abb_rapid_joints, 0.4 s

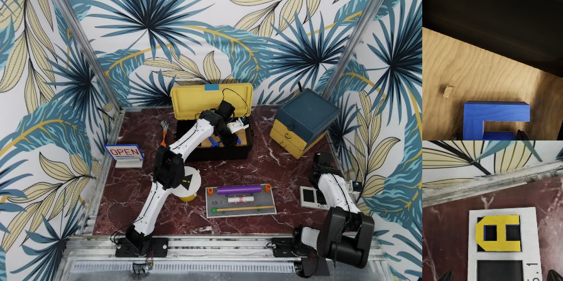R joints -17 71 39 -44 36 81, 187 -460 87, 1 -61 -79, -98 15 -13, 71. L joints -36 141 136 -59 14 28, 445 -68 104, 18 -44 -88, -92 -39 1, 42. Camera -146 11 974, 56 2 -83, 0 -100 -2
T_ROB_R: MoveAbsJ [-16.6,70.9,39.4,-44.3,35.8,80.6], vmax, fine, tool0;
T_ROB_R: g_MoveTo 71.3;
T_ROB_L: MoveAbsJ [-35.9,141.1,135.8,-59.1,14.3,27.5], vmax, fine, tool0;
T_ROB_L: g_MoveTo 41.7;

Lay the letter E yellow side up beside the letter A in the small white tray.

T_ROB_R: g_MoveTo 71.9;
T_ROB_L: MoveAbsJ [-35.9,141.1,135.8,-58.8,14.6,27.6], vmax, fine, tool0;
T_ROB_L: g_MoveTo 23.3;
